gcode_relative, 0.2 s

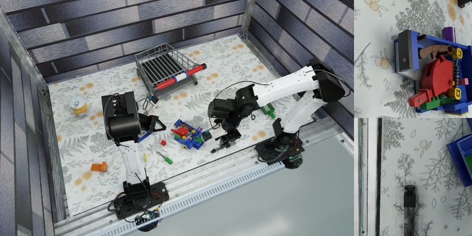R 83 -58 67, -1 26 -97, 100 6 0, 30. L 243 125 50, -21 -78 -59, -69 -32 65, 0. Camera -344 303 955, 55 -22 -81, -38 -92 0

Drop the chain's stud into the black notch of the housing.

T1 G91 G1 X2.8 Y9.0 Z-11.0 A1.4 B-0.5 C-0.5 S30.3
